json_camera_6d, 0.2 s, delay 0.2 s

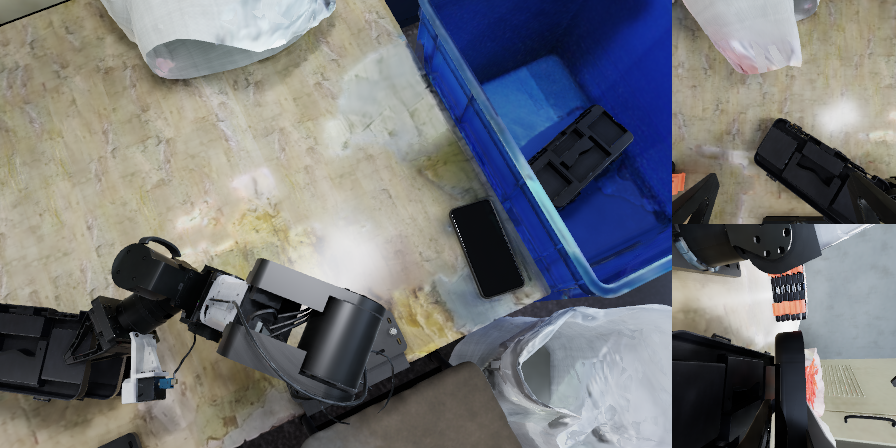R -352 181 699, -82 56 5, -25 -28 -93, 21. L -537 95 543, -20 -17 97, 90 -41 11, 95. Camera 858, 0 -26 -96
{"right": {"position": [-0.352, 0.181, 0.699], "rotation": [0.509, 0.778, -0.367, -0.247, -0.277, -0.929], "gripper": 0.021}, "left": {"position": [-0.537, 0.095, 0.543], "rotation": [-0.381, -0.895, -0.232, 0.904, -0.413, 0.111], "gripper": 0.095}}

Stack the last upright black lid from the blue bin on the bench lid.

{"right": {"position": [-0.350, 0.182, 0.704], "rotation": [0.501, 0.775, -0.386, -0.259, -0.291, -0.921], "gripper": 0.000}, "left": {"position": [-0.537, 0.095, 0.543], "rotation": [-0.381, -0.895, -0.232, 0.904, -0.413, 0.111], "gripper": 0.095}}
